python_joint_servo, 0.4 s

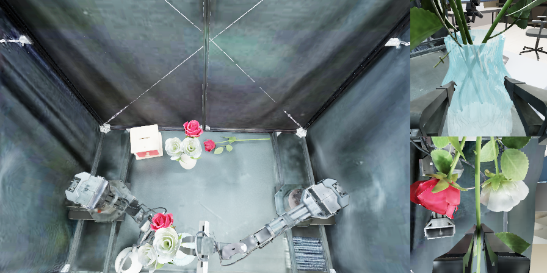R joints 29 6 3 -81 31 88, -186 84 346, 3 97 -23, -100 3 1, 2. L joints -17 11 67 19 -79 -3, -183 124 145, -59 -81 -2, -81 59 -1, 61. Camera -175 4 1149, 44 -1 -90, 2 -100 2
right.servo_j([0.503, 0.113, 0.044, -1.414, 0.539, 1.545])
right.gripper.move(0.002)
left.servo_j([-0.295, 0.199, 1.171, 0.326, -1.374, -0.054])
left.gripper.move(0.061)

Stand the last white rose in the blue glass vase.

right.servo_j([0.507, 0.130, 0.131, -1.603, 0.529, 1.768])
right.gripper.move(0.000)
